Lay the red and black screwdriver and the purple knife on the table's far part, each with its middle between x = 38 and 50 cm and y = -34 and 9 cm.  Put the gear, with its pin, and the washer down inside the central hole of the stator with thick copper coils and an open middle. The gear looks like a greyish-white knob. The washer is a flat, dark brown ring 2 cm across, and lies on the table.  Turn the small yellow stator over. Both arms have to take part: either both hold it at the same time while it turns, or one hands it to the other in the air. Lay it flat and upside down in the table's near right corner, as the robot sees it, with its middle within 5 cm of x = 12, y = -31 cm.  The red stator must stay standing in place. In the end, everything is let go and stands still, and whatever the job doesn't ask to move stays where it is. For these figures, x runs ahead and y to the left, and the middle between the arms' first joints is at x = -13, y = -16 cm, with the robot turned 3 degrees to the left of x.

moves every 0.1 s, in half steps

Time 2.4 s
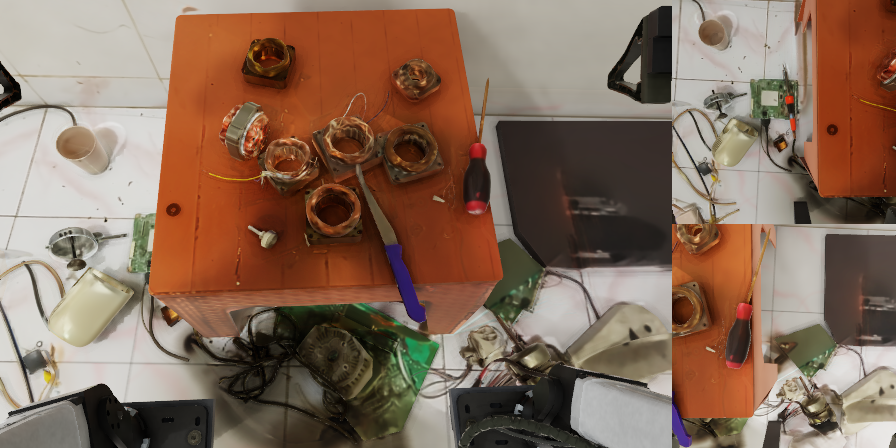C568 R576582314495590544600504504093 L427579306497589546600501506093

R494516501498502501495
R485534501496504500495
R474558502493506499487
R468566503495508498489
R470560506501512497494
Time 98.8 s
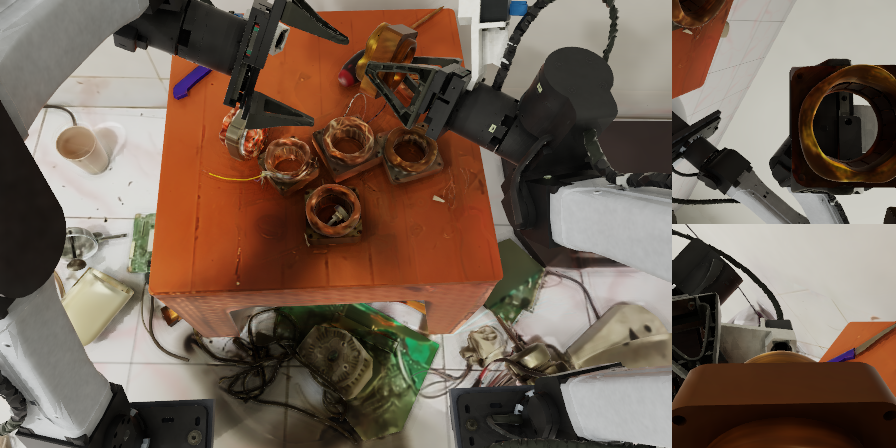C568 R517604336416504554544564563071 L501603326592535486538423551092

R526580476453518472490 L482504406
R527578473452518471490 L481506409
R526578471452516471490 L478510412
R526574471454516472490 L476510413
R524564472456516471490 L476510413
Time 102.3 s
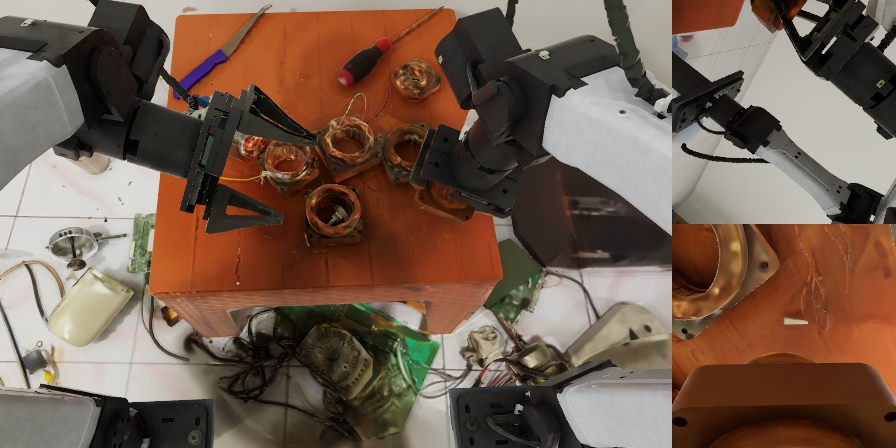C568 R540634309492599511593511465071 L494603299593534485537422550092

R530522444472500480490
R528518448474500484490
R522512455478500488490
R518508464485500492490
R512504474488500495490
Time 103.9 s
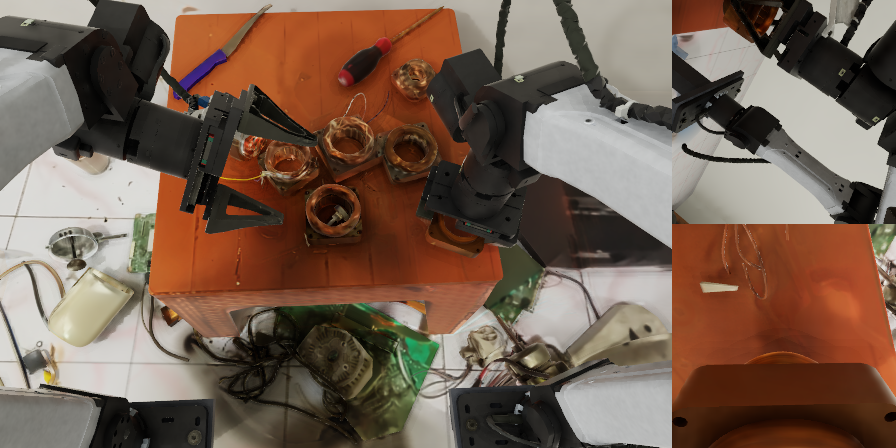C568 R545642301501600498593498464071 L494603299593534485537422550092

R491530518506500504490
R491524518506500504490
R494522514
R495522512
R496520509
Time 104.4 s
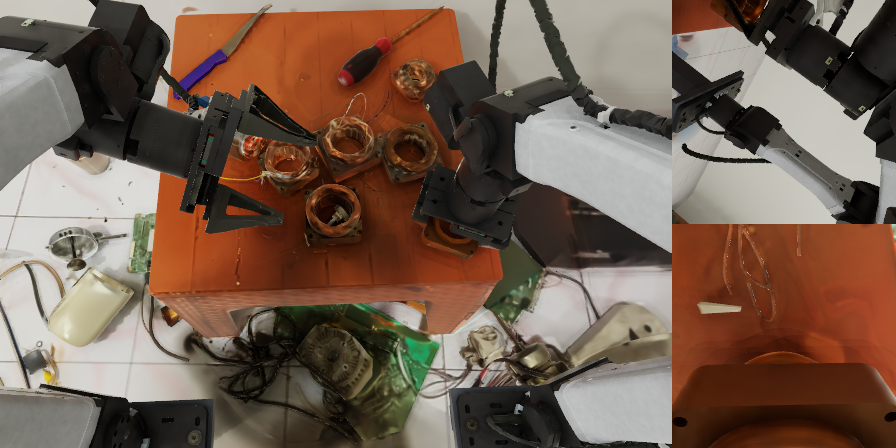C568 R544646302500600499593500464071 L494603299593534485537422550092

R496520509
R496520509
R496518509
R496514509
R496508509
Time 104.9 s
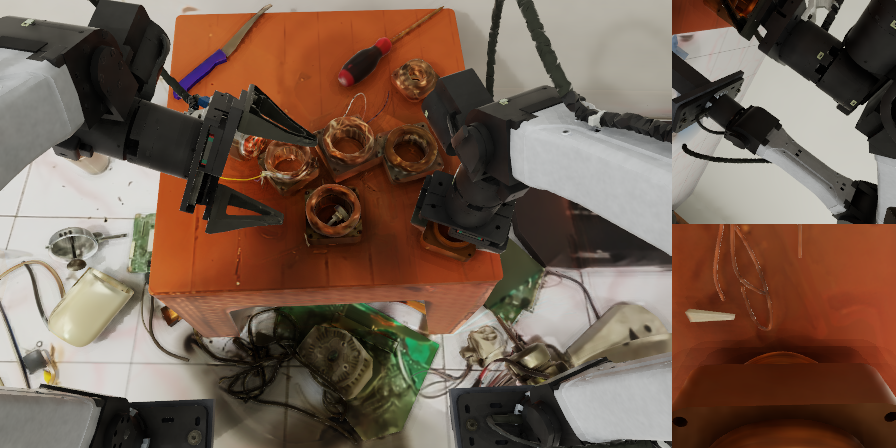C568 R544649302500600499593500464071 L494603299593534485537422550092

R496506509501500502523
R496506506501500502523
R496506506501500502521
R496506506
R497506504
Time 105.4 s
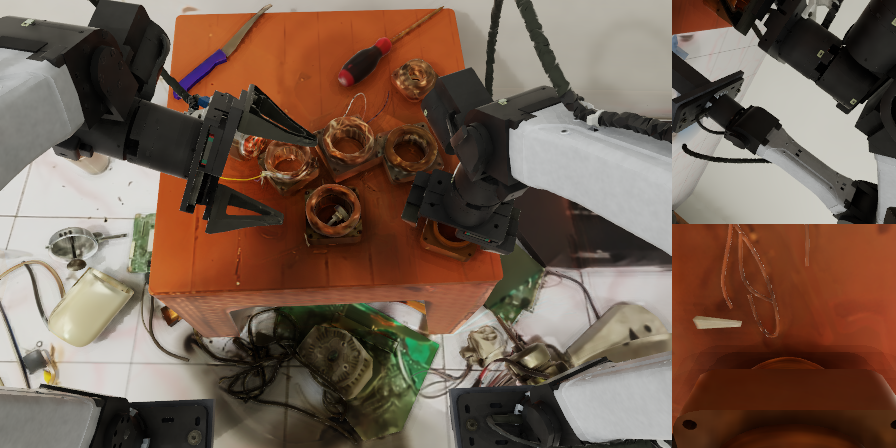C568 R544649303500600500593500464093 L494603299593534485537422550092

R498504501
hold
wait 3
R499484498
R499468498
R498446501
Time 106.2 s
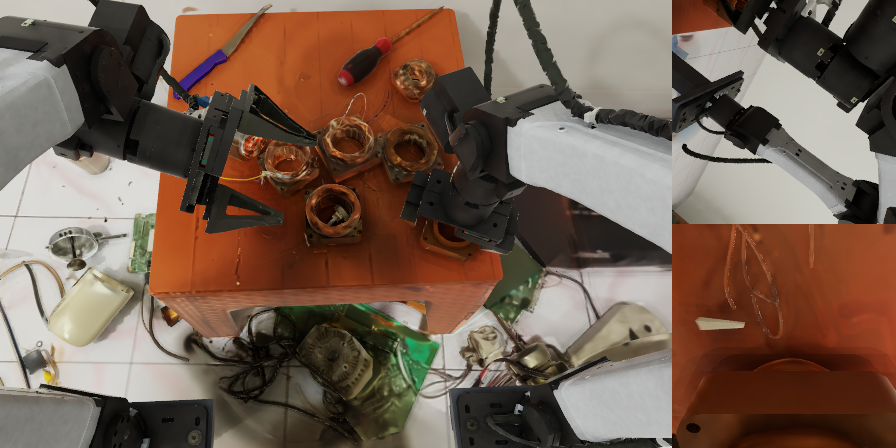C568 R543648303500600499593500464093 L494603299593534485537422550092

R500430500
R501420497
R504416491
R505400488
R508382485
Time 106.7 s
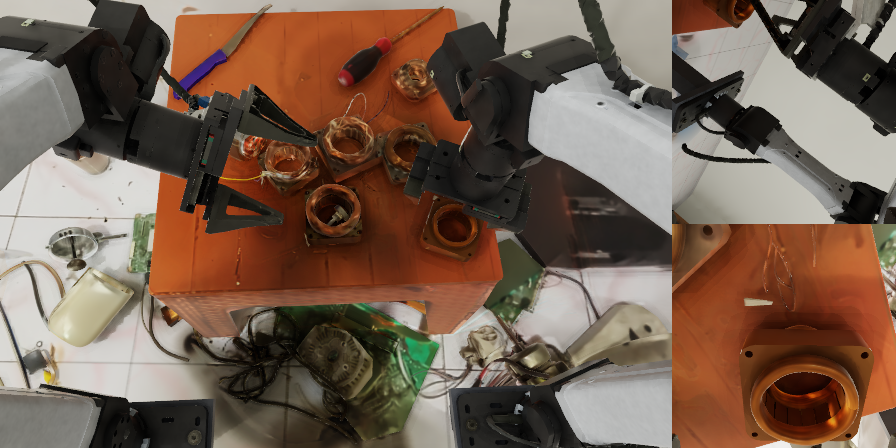C568 R542634306498600502593502464093 L494603299593534485537422550092

R507408483
R510444475
R512480470491500496500
R511490477494500496500
R506490486
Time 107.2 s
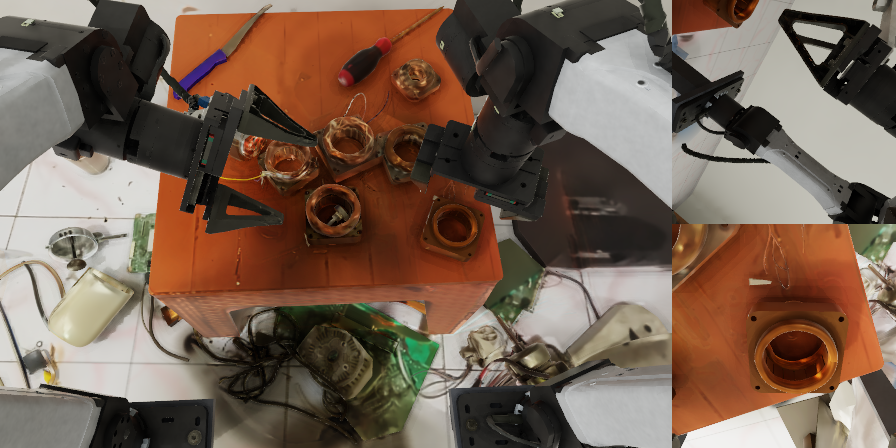C568 R543626304499600500593501464093 L494603299593534485537422550092

R504490491
R504490494
R503492496
R502494499
hold
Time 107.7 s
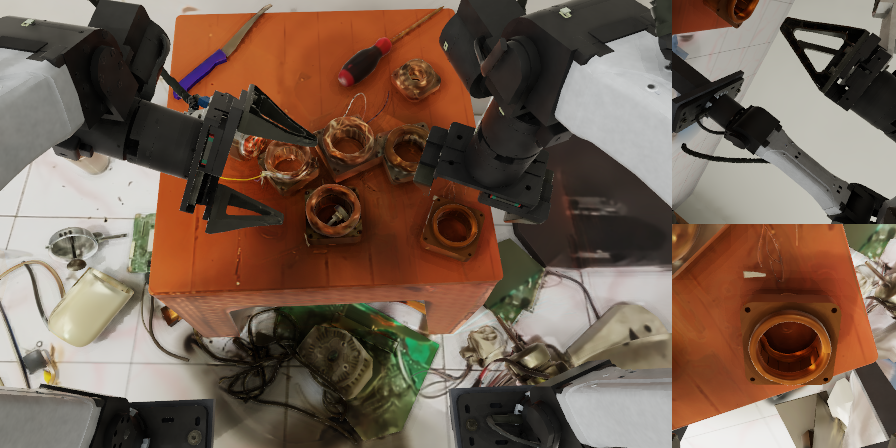C568 R543625303499600500593501464093 L494603299593534485537422550092

hold
hold
hold
hold
hold
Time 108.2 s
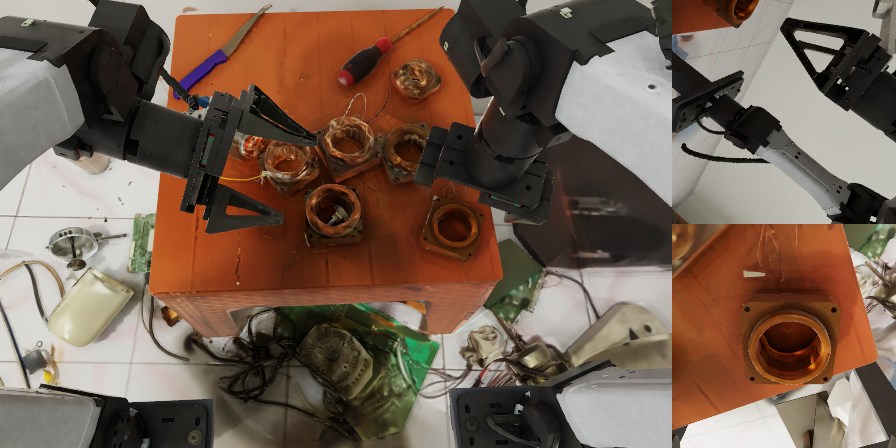C568 R543625303499600500593501464093 L494603299593534485537422550092

hold
hold
hold
hold
hold
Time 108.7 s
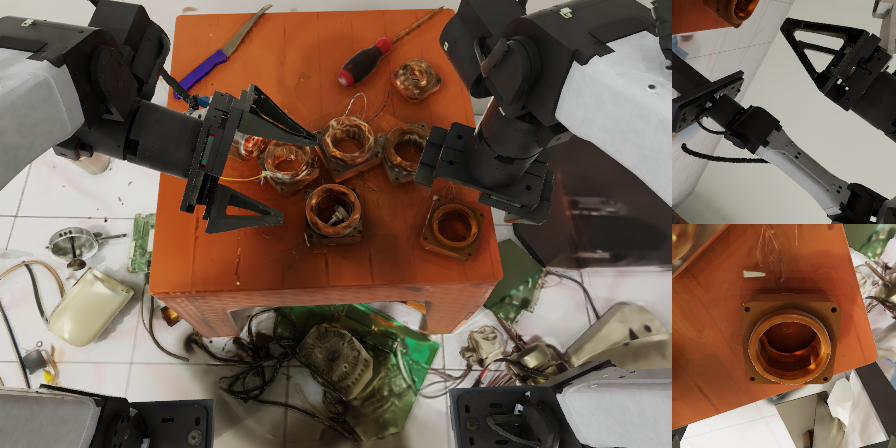C568 R543625303499600500593501464093 L494603299593534485537422550092

hold
hold
hold
hold
hold
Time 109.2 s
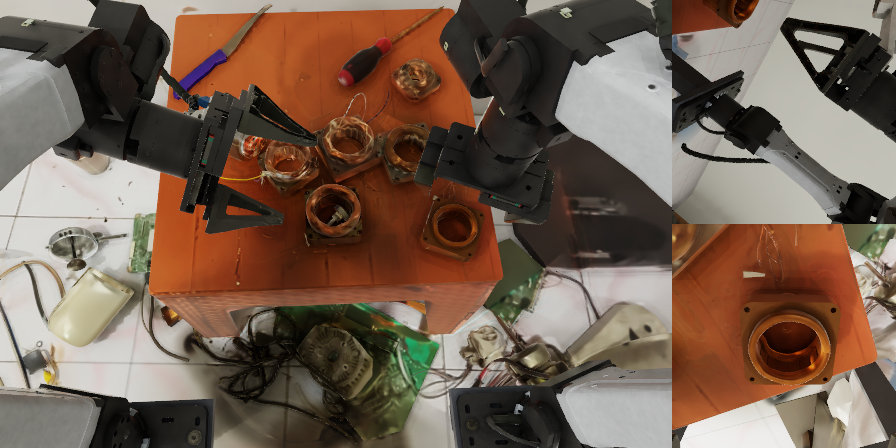C568 R544625303499600500593501464093 L494603299593534485537422550092

done
